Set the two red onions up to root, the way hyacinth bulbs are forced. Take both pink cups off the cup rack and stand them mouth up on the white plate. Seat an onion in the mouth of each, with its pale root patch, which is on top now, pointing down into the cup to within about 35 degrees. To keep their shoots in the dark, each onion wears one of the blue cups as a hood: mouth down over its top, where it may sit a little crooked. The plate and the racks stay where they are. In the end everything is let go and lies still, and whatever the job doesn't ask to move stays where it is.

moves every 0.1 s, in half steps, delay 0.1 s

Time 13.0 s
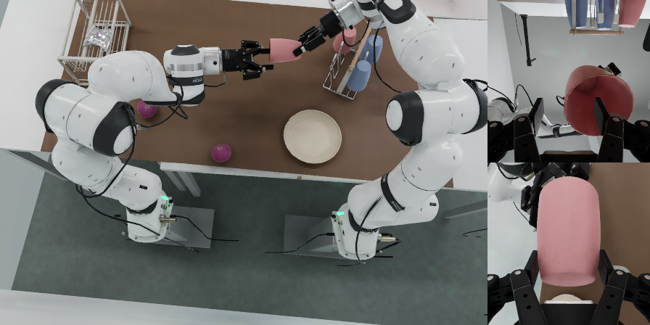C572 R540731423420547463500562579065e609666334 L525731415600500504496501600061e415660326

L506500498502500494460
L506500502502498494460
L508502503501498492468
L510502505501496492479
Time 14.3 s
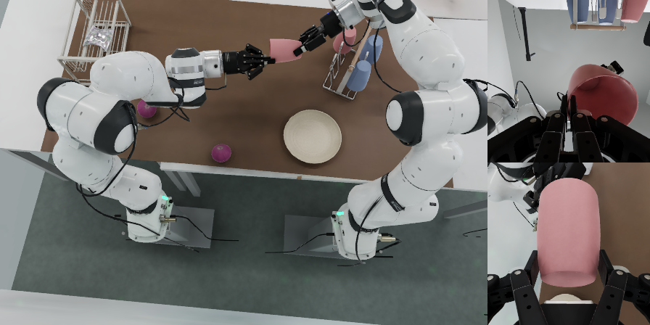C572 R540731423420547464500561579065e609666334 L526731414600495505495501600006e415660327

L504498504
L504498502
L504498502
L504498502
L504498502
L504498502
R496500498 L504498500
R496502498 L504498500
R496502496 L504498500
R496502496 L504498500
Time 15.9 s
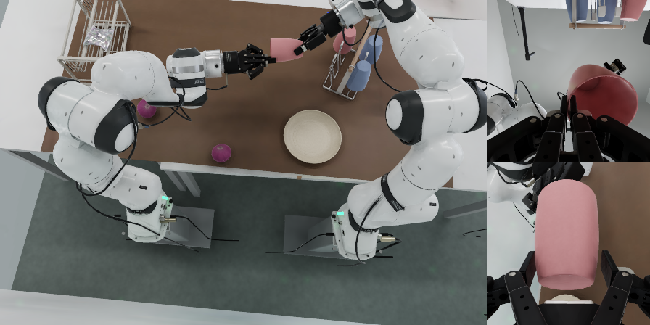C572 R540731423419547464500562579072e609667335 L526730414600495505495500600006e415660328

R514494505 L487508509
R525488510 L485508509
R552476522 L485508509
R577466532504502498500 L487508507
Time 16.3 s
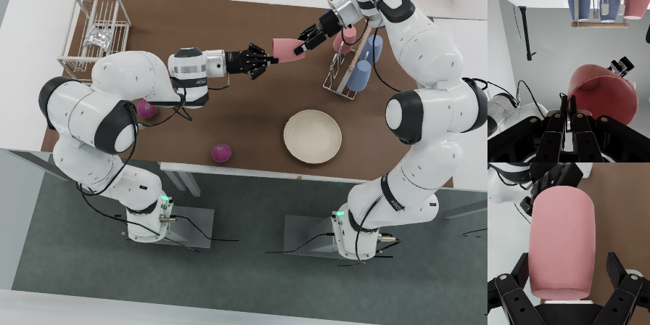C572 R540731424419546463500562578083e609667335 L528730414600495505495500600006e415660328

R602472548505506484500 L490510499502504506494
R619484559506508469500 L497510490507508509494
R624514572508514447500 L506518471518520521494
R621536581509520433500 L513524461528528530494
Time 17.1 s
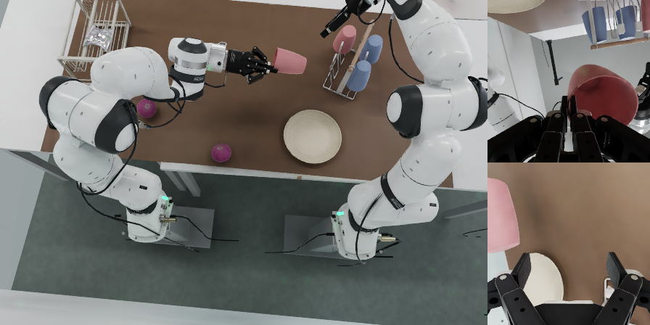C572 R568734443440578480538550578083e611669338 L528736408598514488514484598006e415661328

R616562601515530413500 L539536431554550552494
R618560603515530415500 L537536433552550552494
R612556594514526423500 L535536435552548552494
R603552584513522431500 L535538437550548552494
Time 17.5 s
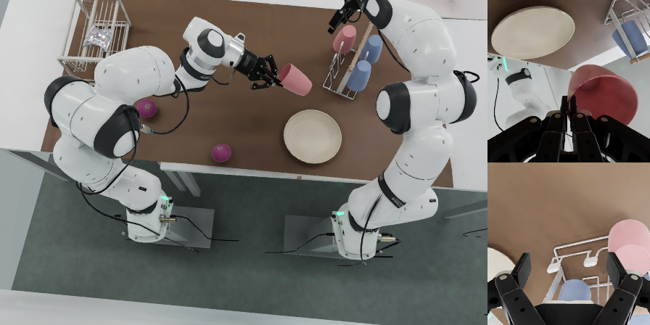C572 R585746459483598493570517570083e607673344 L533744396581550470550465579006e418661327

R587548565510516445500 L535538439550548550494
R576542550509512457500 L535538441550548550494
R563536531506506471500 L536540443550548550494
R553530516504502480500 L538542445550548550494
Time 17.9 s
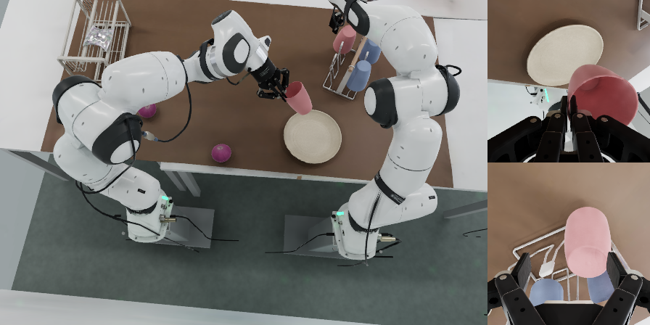C572 R594756468507600497578496562083e603679351 L536750385555578469578465552006e420661325

R546526504505498486500 L538542447550546548494
R542526497505496488500 L540540449550546548494
R539526489503496490500 L537540455545542543494
R539526485503496490500 L533540457539540539494
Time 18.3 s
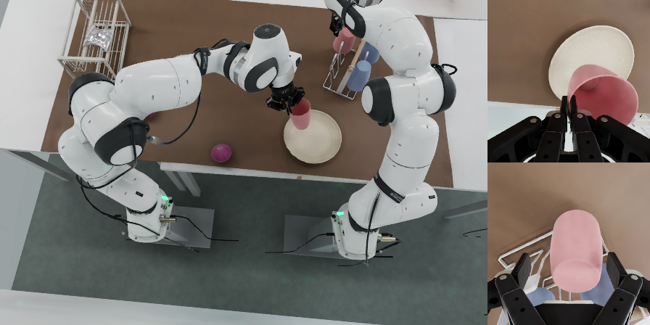C572 R597763470510599498579493561083e602681353 L540757376525595483595479521006e425662327

R537518485501496492500 L524544468531530532494
R535510485501496492500 L516546479524522526494
R531498488503496492500 L509548491513514517494
R529492490503496492500 L504550500509506511494
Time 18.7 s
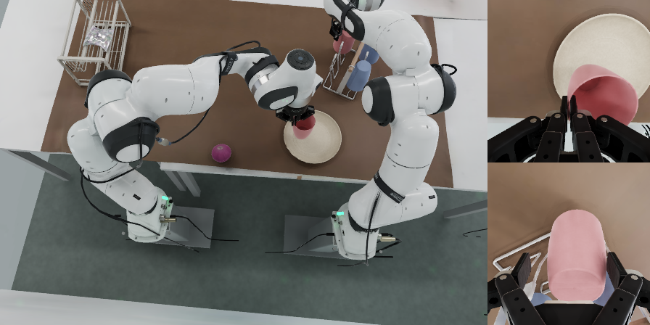C572 R598767469511599498579493561083e602681353 L544764370509600496600492503006e431665330

R529490490503496492500 L500544506505502508494
R529488490503496492500 L503540508504500504494
R529488490503496492500 L504530506
R525486488502496494500 L504522506506500502494
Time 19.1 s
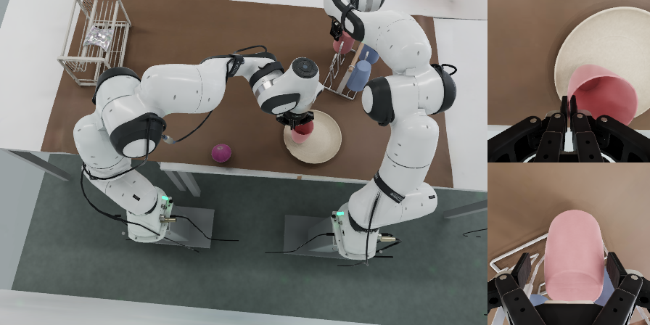C572 R599768470512599499579492561083e602681353 L544771370505600496600495500006e434666333

R515486487 L502512504506498502494
R507488487 L500506504506498502494
R501492492 L500502504506498502494
R498498496 L500500504508500501494
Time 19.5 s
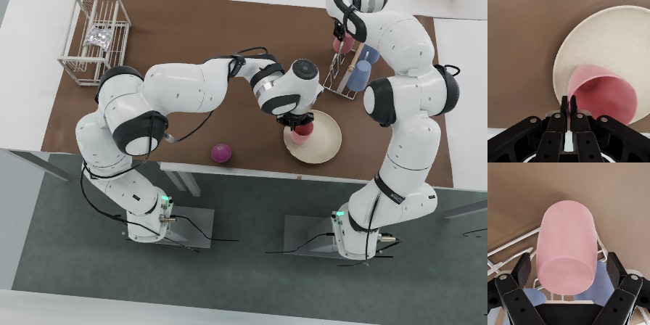C572 R602766468514599499578489561083e603679351 L544773370505600496600495500006e435667334

L500500504508500501494
R500504504 L500500504506500502494
R502504504
R502502506
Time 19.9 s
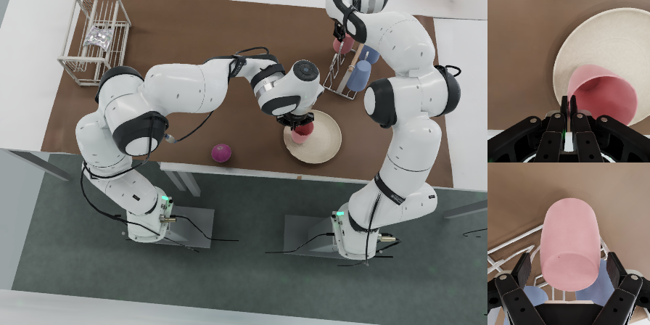C572 R602766467514599499578489562083e603678350 L545773370504600498600496500006e435667334

R500502506
R498502504
R498502504
R498502504
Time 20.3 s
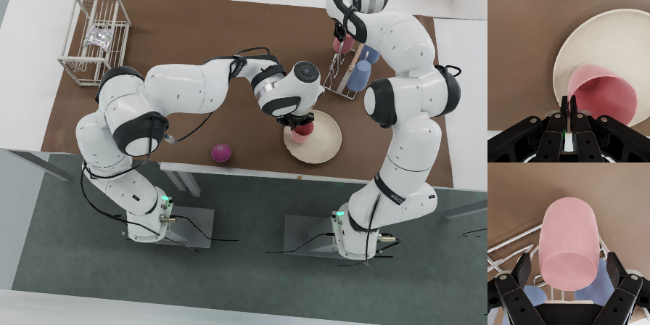C572 R602766467514599499577489562083e603678350 L545773371504600499600496500006e435667334

R498502504
R498502504
R498502504
R498502504500500500460 L500498498500500500540
R498500504500500500460 L500498498500500500540
R498500504500500500460 L500498498500500500540
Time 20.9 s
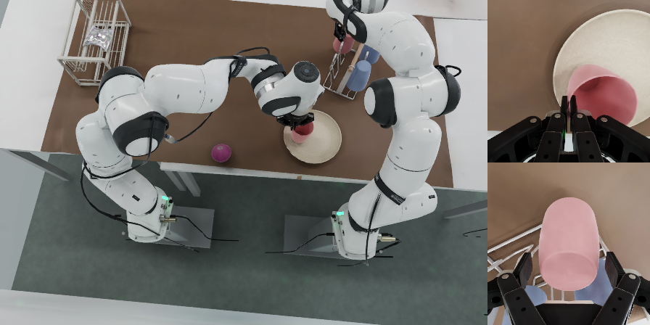C572 R602766468514599499577489563072e603678350 L545773371504600499600496500011e435667334

R498500504500500500460 L498498500500500500540
R498502504500500500460 L498498500500500500533
R498500504500500500460 L498498500500500500521
R498490504 L498490500500500500509
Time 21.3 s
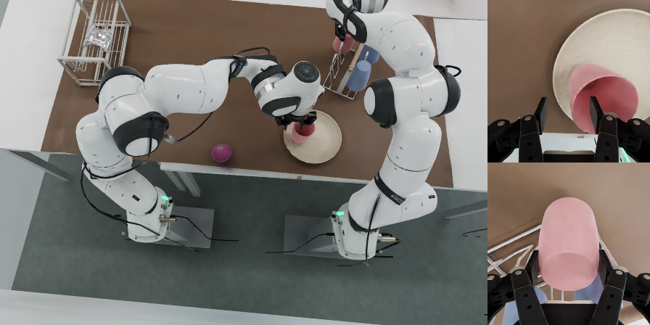C572 R602766468514599499577489563064e603678350 L545773371504600499600496500056e435667334

R496480502 L498482500
R494446500 L498456500
R492416495 L496432502500498498500
R489380487 L491414511489492493500
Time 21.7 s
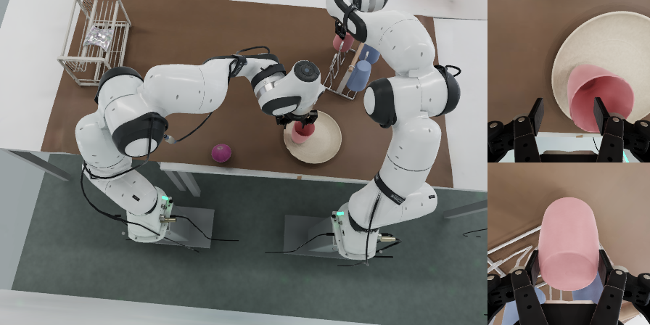C572 R602764469514599500577489562064e603678351 L545772371505600499600495500061e435667333

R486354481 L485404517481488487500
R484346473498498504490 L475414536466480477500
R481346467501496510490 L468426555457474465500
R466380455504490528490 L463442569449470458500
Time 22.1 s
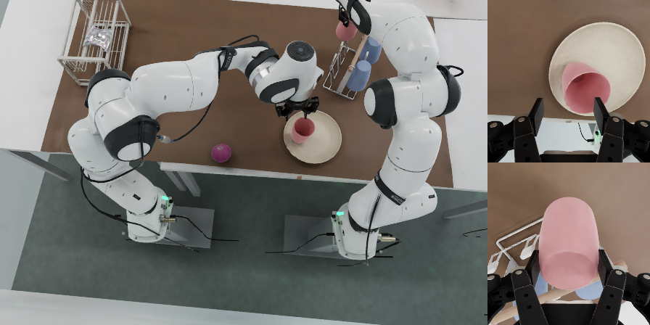C572 R600747470514599501577488562064e602678350 L545759374512599495599489508061e431664330

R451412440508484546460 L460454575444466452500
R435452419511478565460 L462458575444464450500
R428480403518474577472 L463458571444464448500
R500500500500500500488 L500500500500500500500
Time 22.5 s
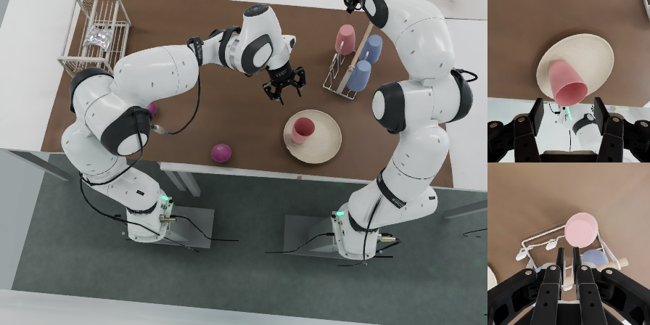C572 R592731467491599507572501569007e605672343 L540750389541587472588470537061e425663332

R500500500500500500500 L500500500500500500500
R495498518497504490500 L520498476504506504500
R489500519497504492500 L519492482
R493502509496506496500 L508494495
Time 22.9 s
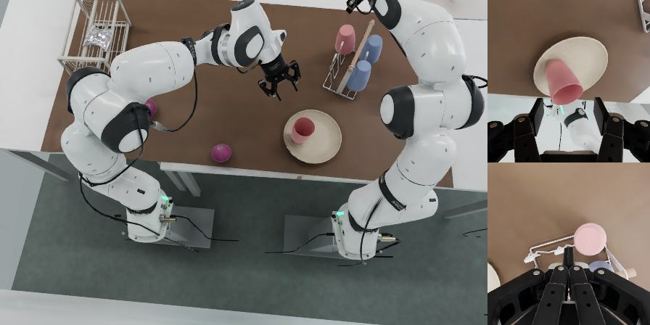C572 R591730466484598510569504573000e608669339 L539750391545584469586469540061e424663332

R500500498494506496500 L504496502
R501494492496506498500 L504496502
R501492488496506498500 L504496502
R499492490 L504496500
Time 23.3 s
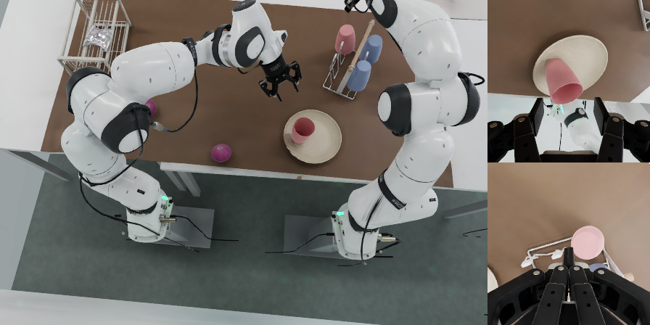C572 R591731467485598509569503572000e607671341 L539750390545584469586469540061e424663332

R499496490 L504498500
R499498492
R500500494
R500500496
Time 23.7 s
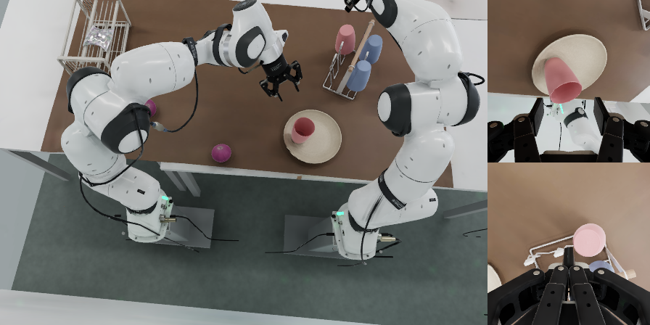C572 R591731467486599509571504571000e607671341 L540749390545584470586469540061e424663332

R500500496
R502500496
R502500496
R502500496
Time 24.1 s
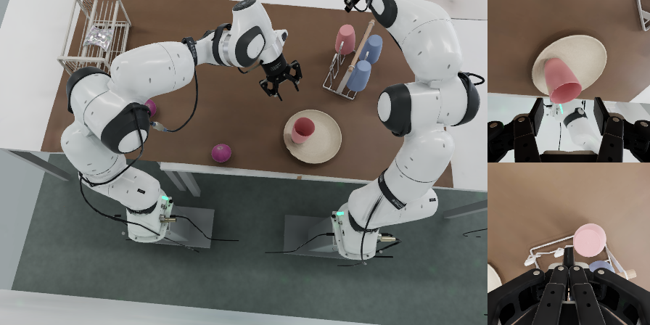C572 R591731466486599509571504571000e607671341 L539749390545584470586469540061e424663332

R504506498498502496540 L498496504498496494500
R504512498497504492540 L495492508497494488500
R506530504492508481540 L488480523492484471500
R507546509490512473540 L482468531488476455500
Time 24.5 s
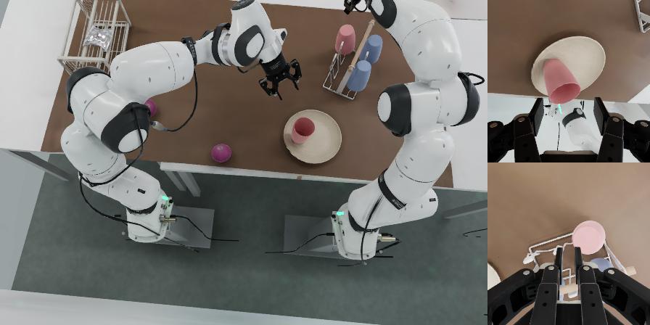C572 R592731466489599508572503570022e607671342 L540748392547583470584467543061e423663332

R508570519487516461540 L465458543485468441500
R508584531484520455540 L450450552485462433500
R511590539484520455529 L442442555484458429500
R513588543487518459516 L440438555486454427500
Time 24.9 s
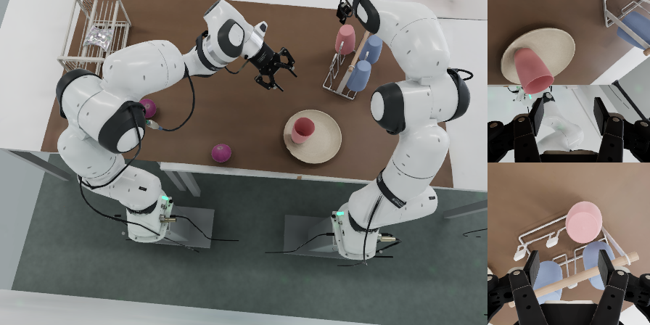C572 R594740465509600500577493563073e603674345 L538742400574561471563451560061e420662331

R515578541491514467500 L442436551486454427500
R517568535494510474500 L442432549484454425500
R516554525497506484500 L445434546487458431500
R513546517499504490500 L449438544489462435500
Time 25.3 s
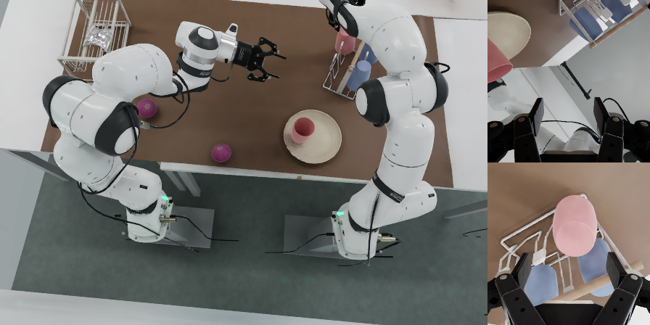C572 R596752468525597493580483558083e599682354 L532734410596526487526442577061e417661328

R513542513 L458448533494470450500
R511542511 L466456525497476462500
R511548511 L477468514500484476500
R511554509 L483474507503488486500
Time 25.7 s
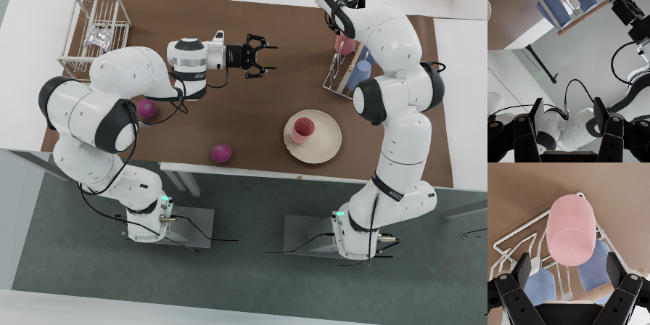C572 R598757468528596491580482557083e598685356 L528729415600503499502444583061e415660328

R511554509 L484478503505492490500
R511550509 L484480503505492492500
R509540509 L484480503505492492500
R507532509 L484480503505492492500
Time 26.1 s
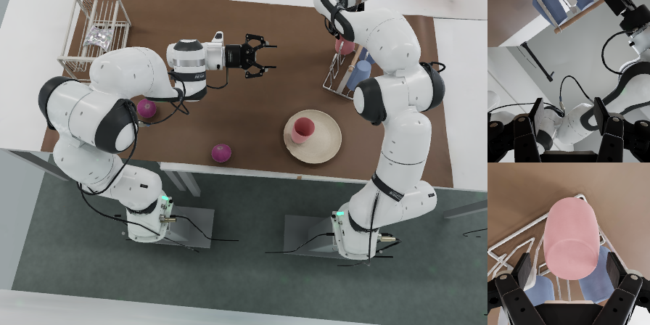C572 R600763468528596491580482557083e598685356 L528728415600501500500445583061e415660328

R505524510 L486484499506494494500
R503518512 L490490497504496498500
R501514512 L496494494
R501512512 L502496494
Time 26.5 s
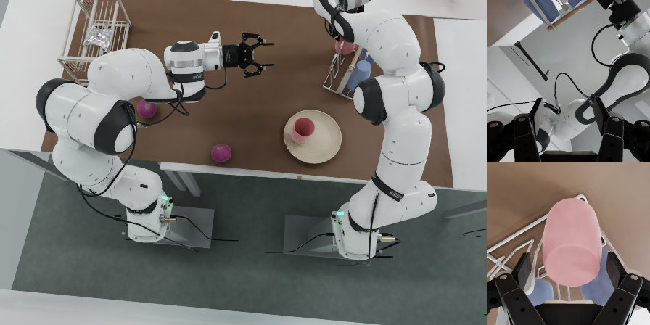C572 R600765468528596491580482557083e599685356 L525726416600497503496443582061e415660326

R501512512 L504500496
R501512512 L504502500
R501512508 L504504504
R500510506 L502504504
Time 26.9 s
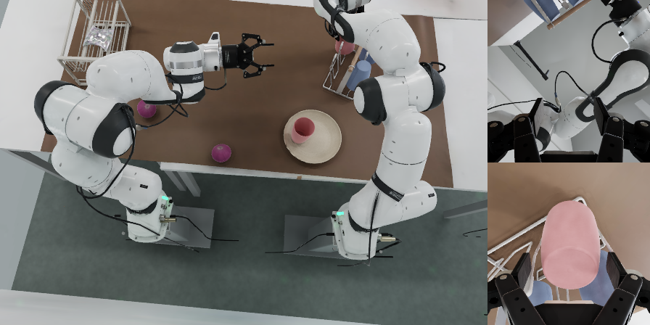C572 R601766468528596492580481557083e599685356 L525726415600497503496443582061e414660325

R500506504 L502504504
L502504504
L502504504
L502504504
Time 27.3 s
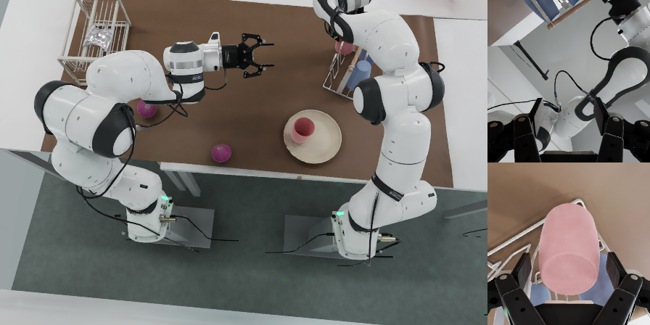C572 R601767469528596493580480557083e598685356 L525726415600497503496443582061e414660325

L502504504
L502504504
L502502504
L502502504
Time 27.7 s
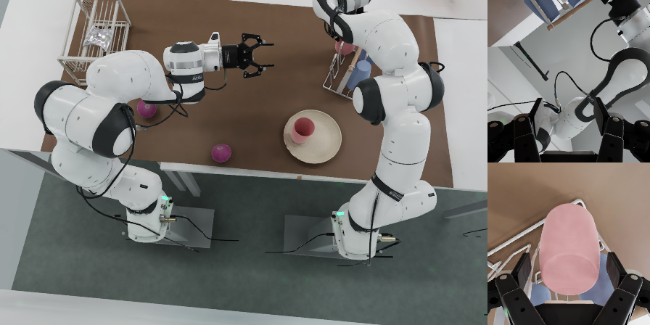C572 R601767469529596493580480557083e598685356 L525726415600498504496443582061e414660325

L502502504
R498498500500498500460 L504502504
R498496500500498500460 L504502504
R498496500498498500460 L502500504
R498496500498500500460 L502500504
